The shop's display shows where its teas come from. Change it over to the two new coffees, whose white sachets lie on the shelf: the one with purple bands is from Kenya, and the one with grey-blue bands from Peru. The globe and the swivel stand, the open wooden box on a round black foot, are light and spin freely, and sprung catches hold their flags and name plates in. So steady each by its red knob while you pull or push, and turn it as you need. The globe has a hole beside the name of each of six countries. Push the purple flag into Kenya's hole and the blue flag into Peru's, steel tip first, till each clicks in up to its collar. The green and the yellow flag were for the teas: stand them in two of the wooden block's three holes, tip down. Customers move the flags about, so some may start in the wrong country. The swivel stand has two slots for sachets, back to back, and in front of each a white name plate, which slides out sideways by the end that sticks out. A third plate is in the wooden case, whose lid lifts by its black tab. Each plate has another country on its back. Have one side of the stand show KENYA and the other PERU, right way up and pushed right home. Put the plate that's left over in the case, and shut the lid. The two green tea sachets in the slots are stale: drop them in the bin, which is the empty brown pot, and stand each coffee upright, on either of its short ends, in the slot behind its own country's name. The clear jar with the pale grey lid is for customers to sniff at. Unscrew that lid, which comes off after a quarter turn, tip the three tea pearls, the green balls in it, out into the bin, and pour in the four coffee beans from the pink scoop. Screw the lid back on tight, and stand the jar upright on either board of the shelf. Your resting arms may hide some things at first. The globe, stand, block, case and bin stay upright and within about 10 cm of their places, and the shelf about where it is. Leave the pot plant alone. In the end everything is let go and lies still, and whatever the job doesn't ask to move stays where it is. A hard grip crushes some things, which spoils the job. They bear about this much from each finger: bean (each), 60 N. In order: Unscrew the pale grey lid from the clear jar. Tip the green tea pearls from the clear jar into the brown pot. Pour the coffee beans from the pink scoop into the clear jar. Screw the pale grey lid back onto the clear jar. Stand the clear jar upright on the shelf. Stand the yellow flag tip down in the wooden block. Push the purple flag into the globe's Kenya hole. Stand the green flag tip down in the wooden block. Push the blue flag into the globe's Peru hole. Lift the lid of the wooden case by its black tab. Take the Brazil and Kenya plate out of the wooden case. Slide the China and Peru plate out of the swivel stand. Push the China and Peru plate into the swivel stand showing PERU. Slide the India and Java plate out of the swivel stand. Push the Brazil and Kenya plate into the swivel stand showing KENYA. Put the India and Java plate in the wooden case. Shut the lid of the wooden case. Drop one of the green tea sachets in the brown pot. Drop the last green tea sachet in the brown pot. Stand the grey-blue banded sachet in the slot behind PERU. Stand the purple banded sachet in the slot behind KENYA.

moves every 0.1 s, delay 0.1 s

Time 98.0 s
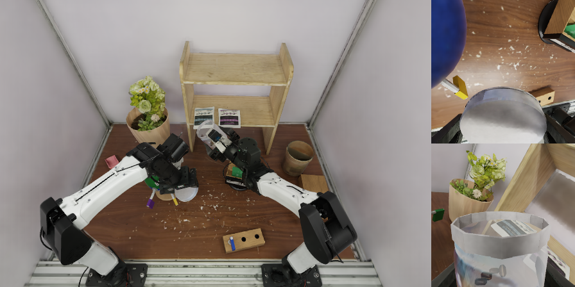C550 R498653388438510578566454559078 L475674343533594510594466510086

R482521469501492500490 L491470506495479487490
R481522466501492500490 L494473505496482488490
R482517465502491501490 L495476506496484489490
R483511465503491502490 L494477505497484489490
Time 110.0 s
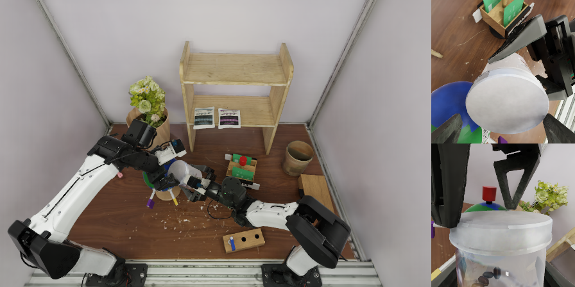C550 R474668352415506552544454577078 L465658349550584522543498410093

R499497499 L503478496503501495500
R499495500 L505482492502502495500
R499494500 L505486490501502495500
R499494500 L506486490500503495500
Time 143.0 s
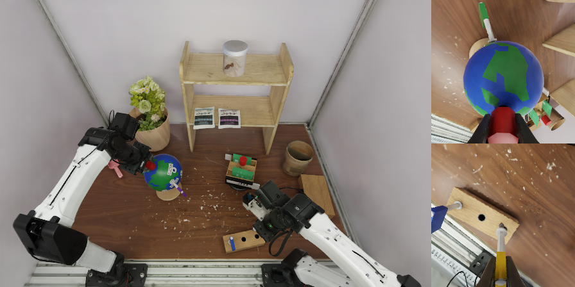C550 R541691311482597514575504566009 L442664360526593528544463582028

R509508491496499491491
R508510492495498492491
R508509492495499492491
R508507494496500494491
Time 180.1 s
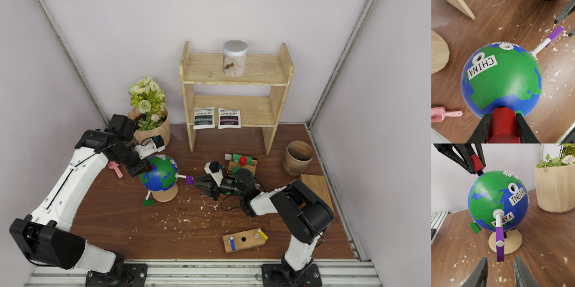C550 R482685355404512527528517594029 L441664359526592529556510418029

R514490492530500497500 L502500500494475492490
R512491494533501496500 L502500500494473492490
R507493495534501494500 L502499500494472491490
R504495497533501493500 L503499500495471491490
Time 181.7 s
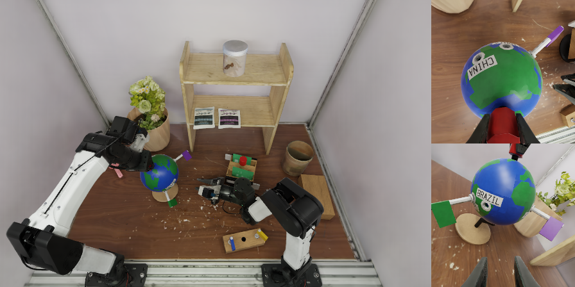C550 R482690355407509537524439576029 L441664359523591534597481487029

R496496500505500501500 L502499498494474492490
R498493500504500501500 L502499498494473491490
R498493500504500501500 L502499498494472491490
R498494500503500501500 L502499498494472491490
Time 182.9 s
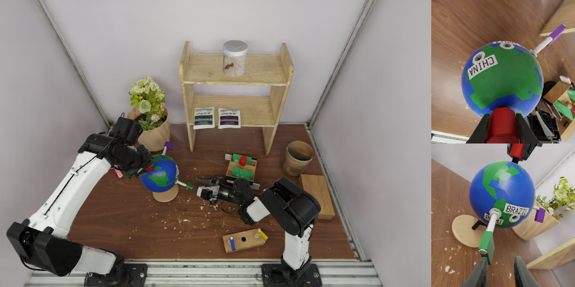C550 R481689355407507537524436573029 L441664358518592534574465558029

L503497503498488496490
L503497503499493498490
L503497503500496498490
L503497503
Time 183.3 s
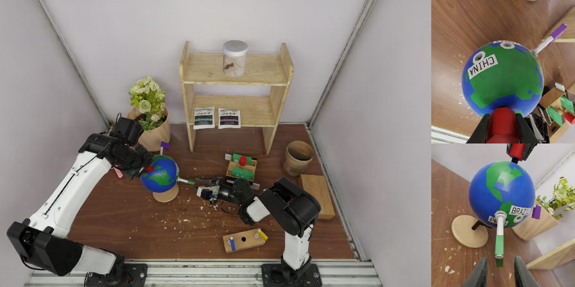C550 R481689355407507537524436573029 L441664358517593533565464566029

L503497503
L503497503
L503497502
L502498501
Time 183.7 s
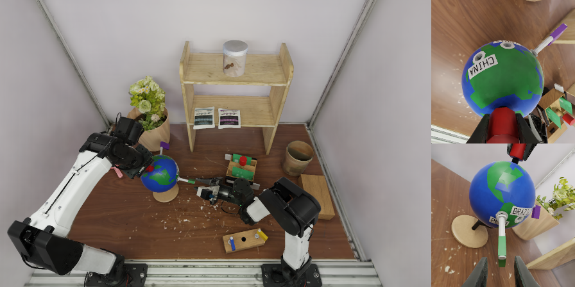C550 R481689355407507537524436573029 L442664358517593533564464568029

L502498501
L502498501
L502498501
L502498501
L501498501
L501498501
L501498501
L501498501
L501498501
L501498501
R495501503500501499500 L501498501
R491502506499501498500 L501498501
R488503508499501497500 L501498501
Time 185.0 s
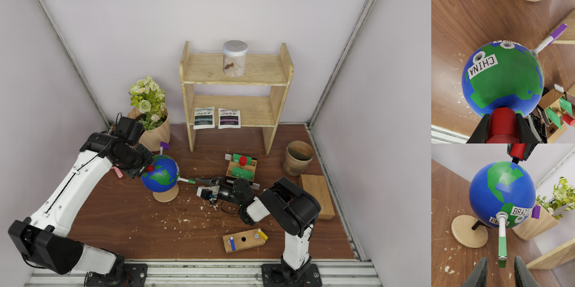C550 R481689355407507537524436573029 L442664358517593533564464568029

R490505508499501497500 L501498501
R492508507498501497500 L501498501
R492510505498501497500 L501498501
R490509505 L501498501
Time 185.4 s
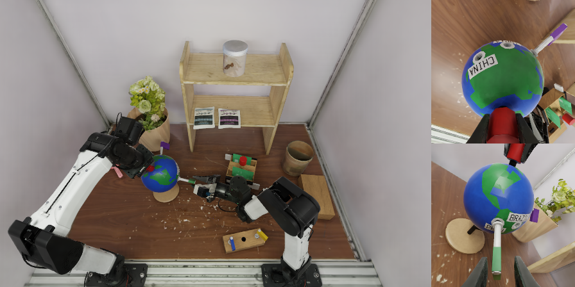C550 R478687357408507538525435572029 L442664358517593533564464568029

R489510505499500498500 L500498501
R490510505 L500498501
R493511504 L500498501
R496509503 L500498501
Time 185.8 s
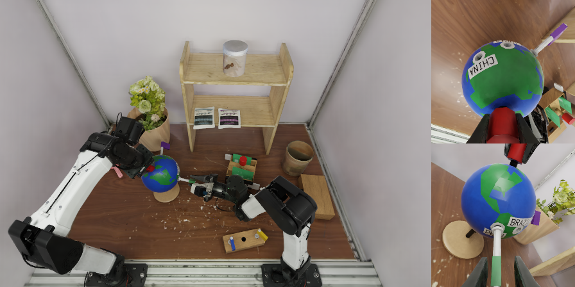C550 R476687358408507538525435572029 L442664358518593533564464568029

R497509503 L499498501
R497509503 L499498501
R497509503 L499499501
R497509503 L499499501
R498509502 L499499501
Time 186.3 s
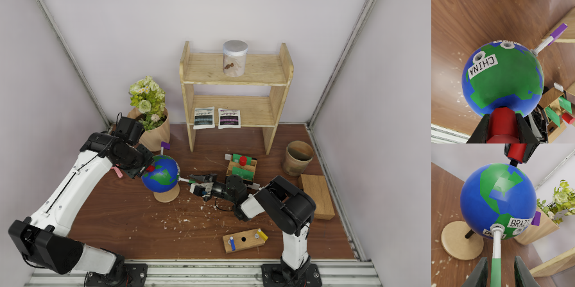C550 R475687358408507538525435572029 L442664358518593533564464568029

R499506500 L499498501
R499503500 L499498501
L499499501
L499499501
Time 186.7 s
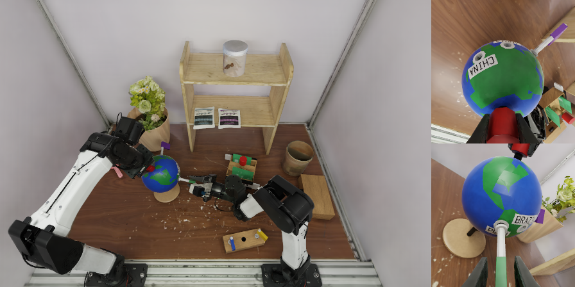C550 R475689359408509538524435573029 L442664358518593532564464568029

L499499501
L499499501
R501500500500500500471 L499499501
R500500500500500500471 L499499501
R500500500500500500488 L499499502
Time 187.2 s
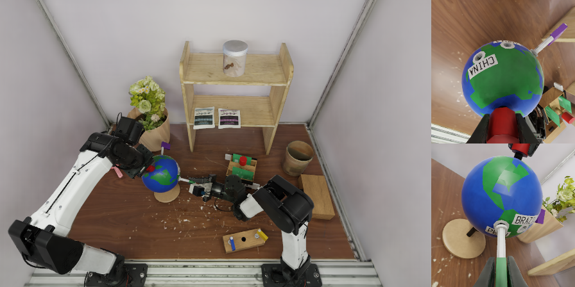C550 R475689359408509538524435573011 L442664358518593532564464568029

R500500500500500500491 L499499502
R500500500500500500491 L499499501
R500500500500500500491 L499499501
R503503502499501499491 L490508495496498505490
R506506504498502499491 L482516488492496509490
R508508505497503498491 L477522483488495512490
R509511506496503497491 L473527479485495515490
R510513504496503497491 L472527481486494515490
R511515505495504497491 L471525483487493516490
R513516505495504496491 L472523485489493515490
R514517505495505496491 L472521487490494514490
R516517504495504496491 L473521487490494515490
R517516504495504497491 L472522486489494515490
R519512501497503498491 L477524484488495513490
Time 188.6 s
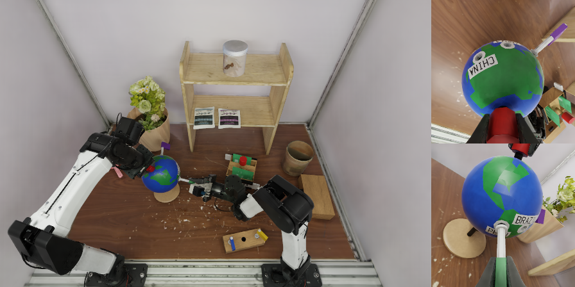C550 R475689358408509538523435573009 L442664357518593532564464568029

R520508498498501499491 L481526481486497511490
R522507497 L485521485488497509490
R519504496498500499491 L489518488491498508490
R517503496 L491515490492498506490
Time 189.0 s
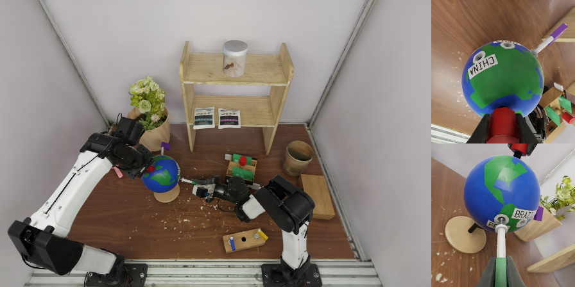C550 R478690358408508538524435572009 L442664357518593533564464568029

R514501496499500500491 L493513492493499505490
R511499496 L493512494494499504490
R511497496 L495510495495499504490
R511494496 L496507496496499503490
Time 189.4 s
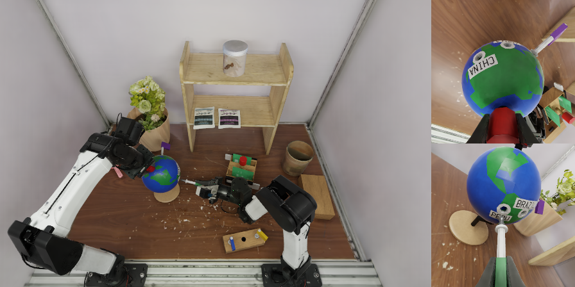C550 R481692358408510539524436573009 L442664357518593533564464568029

R512492496 L498505497497500502490
R512490496502499502491 L499503498499500501490
R510487496503498503491 L499503498
R507486496503498503491 L498503498
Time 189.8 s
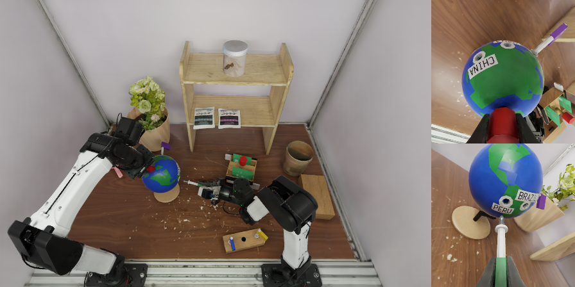C550 R483694357409512539524437574009 L442664357518593533564464568029

R505486496504498503491 L498503498
R504486495504498503491 L499503498
R504486496504498503491 L498503498
R504486496503499503491 L498503498
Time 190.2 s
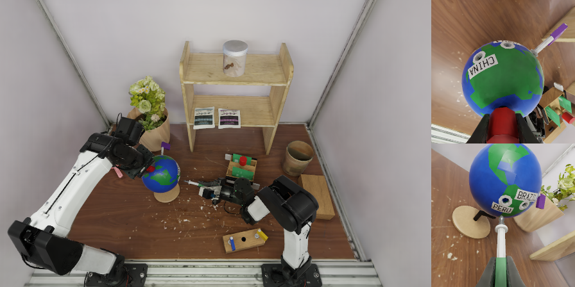C550 R484694357409512539523437574009 L442664357518593533564464568029

R503487497503499502491 L498503498
R502491498 L498503498
R501497499 L499503498
R501502500 L499503498
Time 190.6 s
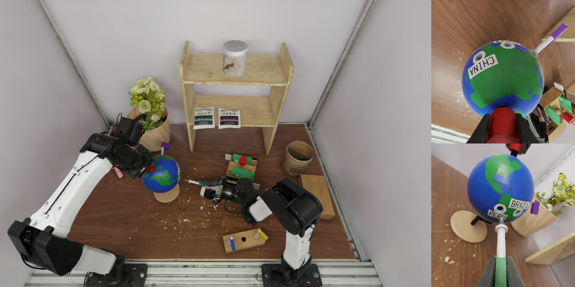C550 R484690356408508538524436573009 L443664357518593533564464568029

R500503500 L499503499
R500503500 L499503499
R500503501 L499502499
R500502501 L499502499
R500502501 L499502499
R500502500 L499502499
R500502501 L499502499
R500502501 L499502499
R503511498497501494491 L499502499
R505520495493502489491 L499502499
R508520492492503486491 L499502499
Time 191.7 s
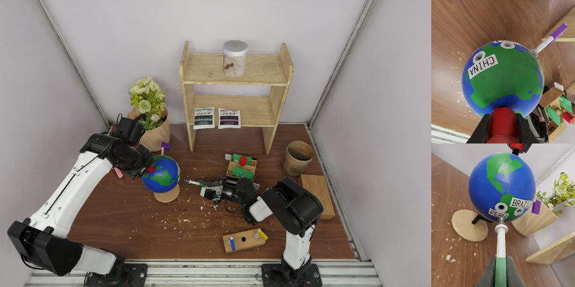C550 R485691356408511538522436573009 L443664357518593533564464568029

R510516490493503484491 L499502499
R512515490493504484491 L499502499
R513518489493504483491 L499502499
R518520484491505478491 L499502499
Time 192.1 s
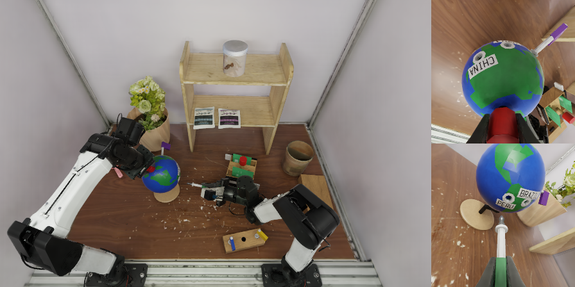C550 R488693354411523540517437575009 L443664357518593533564464568029

R522520478490505474491 L499502499
R527515474489505471491 L499502499
R530514473489506470491 L500502499
R532514473488506469491 L500502499
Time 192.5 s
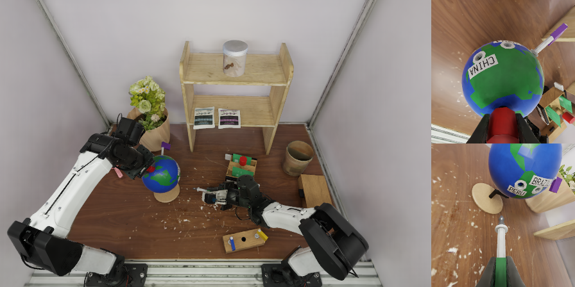C550 R494693349420543542508438578009 L443664357518593533564464568029

R534514472488506468491 L500502499
R537512471488506468491 L499502499
R539509469488506468491 L499502499
R542506468488507469491 L499502499
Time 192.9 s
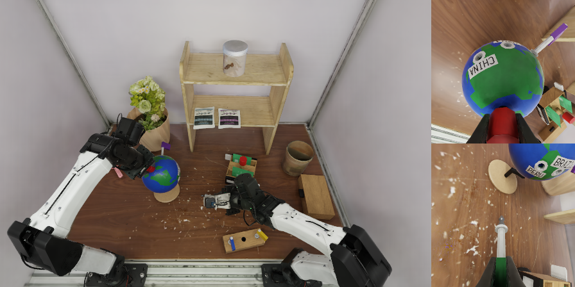C550 R502693342436565542497444583009 L443664357518593533564464568029

R543504467488507469491
R545502466488507469491 L500502499
R546500466488507469491
R546498465488508470491
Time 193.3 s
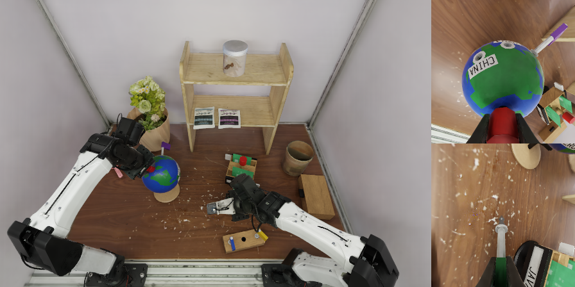C550 R512692334458583537487454588009 L443664357518593533564464568029

R547497465488509471491
R546497463487509471491
R546498463487509471491
R542500462486508472491
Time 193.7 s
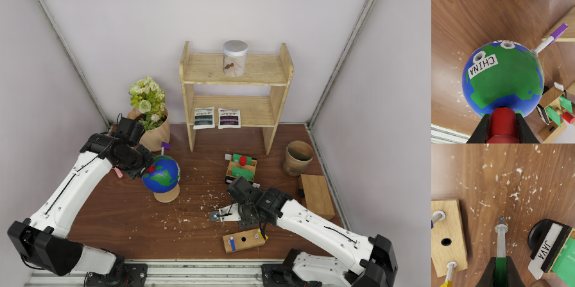C550 R521689324481593530482467593009 L443664357518593533564464568029

R537501463486508474491
R530500471489507480491
R521502475490505484491
R516504478491503487491
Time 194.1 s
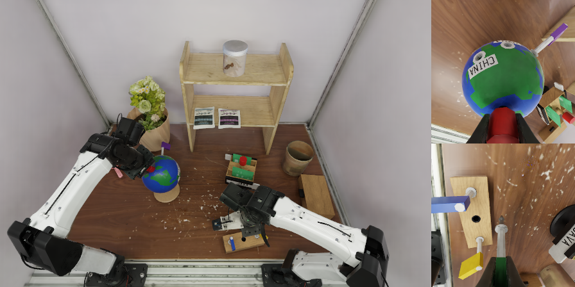C550 R528690316501598519482481597009 L443664357518593533564464568029

R511505479492501489491
R509504482493501491491
R508503484494501492491
R508504487494501492491
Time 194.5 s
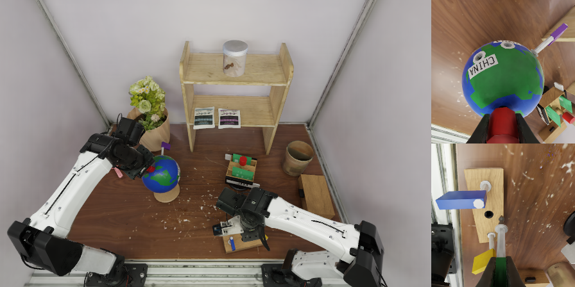C550 R530692312508599514482487597009 L443664357518593533564464568029

R508506489495500493491
R509508490495499493491
R509509489495499493491
R509508490495499493491
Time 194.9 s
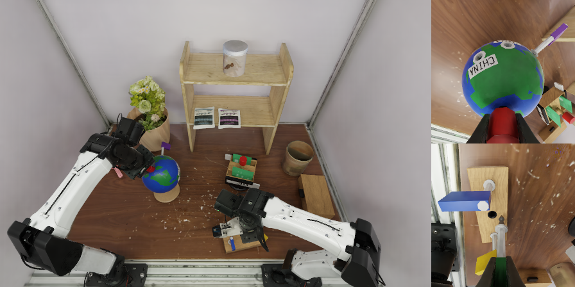C550 R530693311511599512482490598009 L443664357518593533564464568029

R507506491496499494491
R506503492497499495491
R506503492497499496491
R506503492497500496491
